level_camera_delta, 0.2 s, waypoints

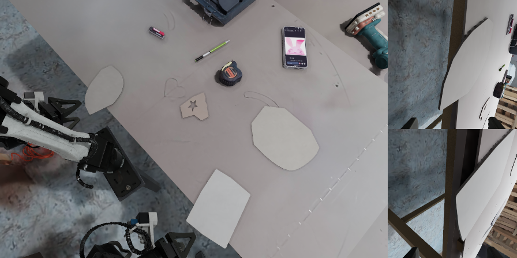R -21 671 -78, 70 60 37, 45 -79 42, 61. L -345 662 272, 56 57 60, 37 -82 43, 63. Camera 699, 0 95 31, 100 0 0

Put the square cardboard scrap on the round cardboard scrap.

R501490504503496496499 L499499500500500502499
